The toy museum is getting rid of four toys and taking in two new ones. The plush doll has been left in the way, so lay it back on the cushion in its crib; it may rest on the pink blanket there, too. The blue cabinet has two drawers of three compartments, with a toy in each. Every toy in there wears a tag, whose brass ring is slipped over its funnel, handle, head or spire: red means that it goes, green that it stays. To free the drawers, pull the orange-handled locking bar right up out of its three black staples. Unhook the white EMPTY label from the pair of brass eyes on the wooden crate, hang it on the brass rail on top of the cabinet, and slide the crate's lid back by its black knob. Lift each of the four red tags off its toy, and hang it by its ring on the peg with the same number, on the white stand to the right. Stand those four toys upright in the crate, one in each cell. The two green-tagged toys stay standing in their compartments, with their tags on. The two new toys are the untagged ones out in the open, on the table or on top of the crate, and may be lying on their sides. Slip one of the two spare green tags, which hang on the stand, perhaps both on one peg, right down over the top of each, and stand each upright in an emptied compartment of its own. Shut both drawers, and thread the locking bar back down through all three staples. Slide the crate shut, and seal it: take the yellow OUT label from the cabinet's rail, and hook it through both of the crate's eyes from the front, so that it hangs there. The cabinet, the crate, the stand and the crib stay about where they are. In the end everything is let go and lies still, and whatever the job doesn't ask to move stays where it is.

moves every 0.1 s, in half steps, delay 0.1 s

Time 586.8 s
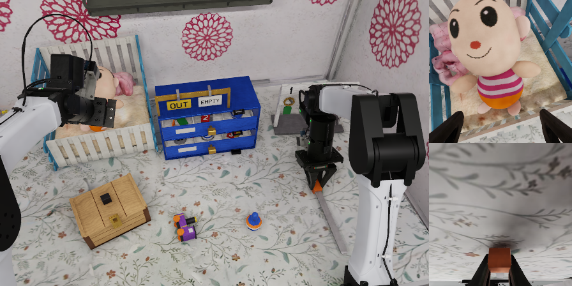C549 R565685375506595469598500519022 L420651409491573568599514498091

R499502504
R499502504
R499502504500500500519
R499502504500500500519
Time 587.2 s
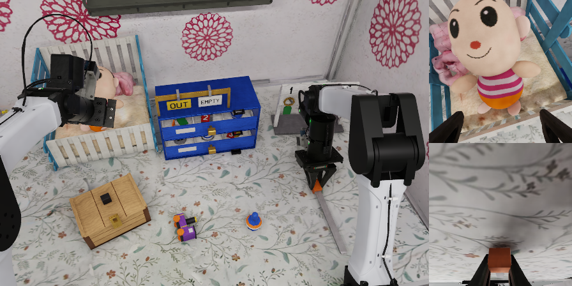C549 R565685375507595469598499518026 L420651409491573568599514498091

R499502504500500500514
R500498502
R500496502
R500496502
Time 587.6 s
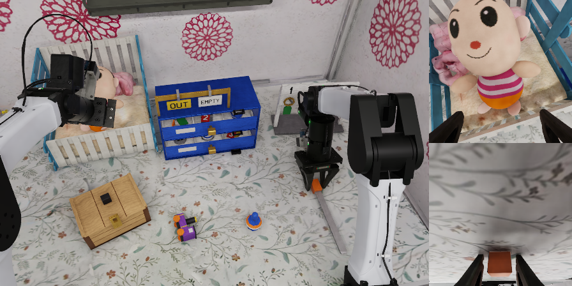C549 R565686375507595469598499518039 L420651409491573568599514498091

R493458519506500503500
R484422536509500504500
R461410536525500507507
R444416517535500508507
R430434496541502511500
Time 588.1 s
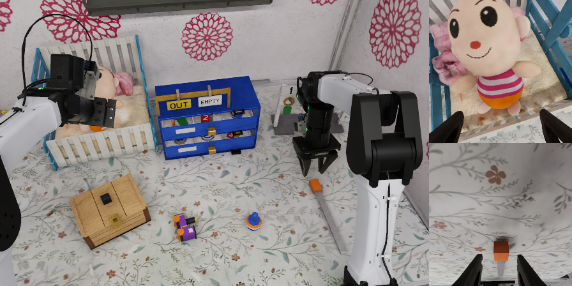C549 R560677381507598479598497520045 L420651409491573568599514498091

R422440506552504515500
R423448523558506514500
R427456532563506511500
R424456537565506513500
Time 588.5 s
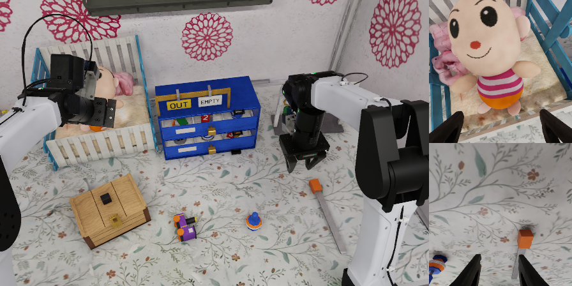C549 R550670379503600499598497521045 L420651409491573568599514498091

R422454539567508514500
R419448543568508516500
R419444545570510517500
R419440545570510518500
